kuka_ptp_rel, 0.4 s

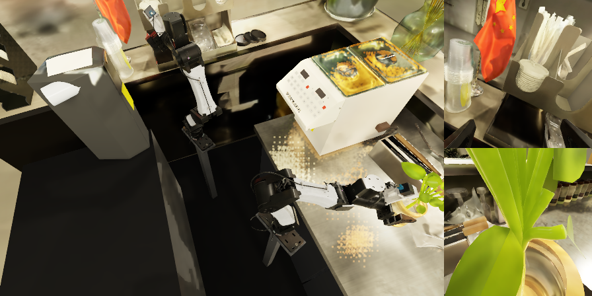R joints -31 67 33 24 16 1, 308 -550 231, 67 -72 -19, -73 -68 4, 84. L joints 86 50 121 -73 0 -20, 9 431 567, 6 100 -5, 94 -4 34, 94. Camera -306 -462 1058, 28 49 -82, 80 -60 -8

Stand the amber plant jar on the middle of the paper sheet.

R: PTP_REL {A1 4.52, A2 -8.80, A3 -0.56, A4 -8.17, A5 -3.51, A6 -0.34}
R: GRIP(43.6)
L: PTP_REL {A1 -7.16, A2 -0.93, A3 -1.34, A4 0.34, A5 -0.03, A6 2.94}
L: GRIP(94.2)
